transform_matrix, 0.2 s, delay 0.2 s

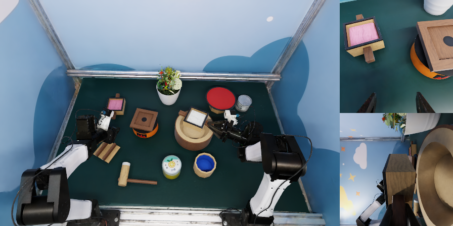R 376 -168 143, 40 92 0, 1 0 -100, 16. L 374 283 93, 71 -26 -65, -34 -94 1, 51. Camera -80 7 901, 56 1 -83, 3 -100 1
right matrix: 0.917 0.006 0.399 0.376 -0.399 -0.005 0.917 -0.168 0.007 -1.000 -0.002 0.143; gripper: 0.016
left matrix: 0.612 -0.339 0.714 0.374 -0.213 -0.941 -0.264 0.283 0.761 0.009 -0.648 0.093; gripper: 0.051

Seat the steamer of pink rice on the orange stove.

right matrix: 0.917 0.003 0.399 0.376 -0.399 -0.004 0.917 -0.168 0.005 -1.000 -0.003 0.142; gripper: 0.000
left matrix: 0.579 -0.011 0.815 0.415 -0.014 -1.000 -0.003 0.316 0.815 -0.010 -0.580 0.077; gripper: 0.052
